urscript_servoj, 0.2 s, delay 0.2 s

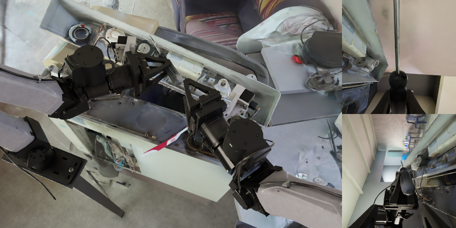R joints 55 78 18 58 5 89, 228 -4 196, 65 76 -5, -3 -5 -100, 64. L joints -34 77 15 56 12 -89, 286 77 178, 69 -72 -11, 7 -8 99, 23. Camera -76 -77 705, 42 16 -89, 36 -93 0
servoj([0.9537, 1.3611, 0.3157, 1.0044, 0.0892, 1.5513]) # right
rq_move(79) # right
servoj([-0.6005, 1.3352, 0.2705, 0.9700, 0.2073, -1.5608]) # left
rq_move(190) # left

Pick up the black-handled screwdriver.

servoj([0.9781, 1.4267, 0.3678, 1.0563, 0.1296, 1.5613]) # right
rq_move(77) # right
servoj([-0.6081, 1.3117, 0.2824, 1.0290, 0.2069, -1.5855]) # left
rq_move(255) # left
